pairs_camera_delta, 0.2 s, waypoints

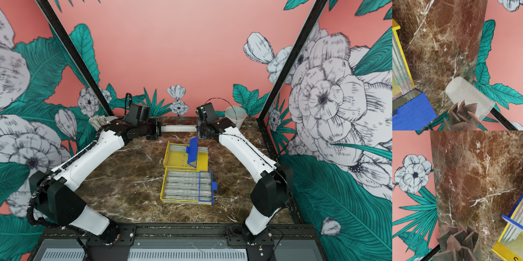R 20 -12 744, -24 -2 97, 1 100 3, 8. L -164 -7 729, 43 -2 90, 0 -100 -2, 25. Camera 799, 1 -64 -77

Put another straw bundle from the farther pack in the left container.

R: position x=-1 y=+0 z=+0 grip=-3 | L: position x=+0 y=+0 z=+0 rotation rx=-0.1 ry=-0.1 rz=+0.1 grip=-6
